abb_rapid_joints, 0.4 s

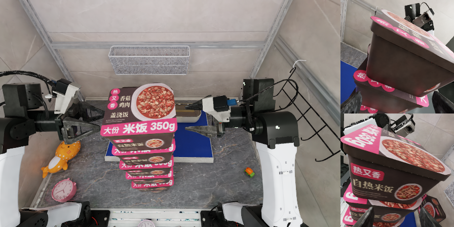R joints 7 76 116 -76 -77 -57, 176 -122 516, 7 99 -13, 93 -2 36, 58. L joints -4 72 111 -75 77 11, 170 128 509, 11 -98 -13, -89 -16 44, 88. Camera -110 -73 875, 64 1 -77, 1 -100 0
T_ROB_R: MoveAbsJ [6.9,75.7,116.3,-76.3,-77.1,-57.3], vmax, fine, tool0;
T_ROB_R: g_MoveTo 58.4;
T_ROB_L: MoveAbsJ [-3.9,71.9,111.1,-75.0,77.4,10.6], vmax, fine, tool0;
T_ROB_L: g_MoveTo 88.0;

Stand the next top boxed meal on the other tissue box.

T_ROB_R: MoveAbsJ [6.9,77.0,117.3,-77.8,-78.2,-58.7], vmax, fine, tool0;
T_ROB_R: g_MoveTo 58.2;
T_ROB_L: MoveAbsJ [-4.5,71.2,111.7,-74.8,77.8,11.3], vmax, fine, tool0;
T_ROB_L: g_MoveTo 87.6;
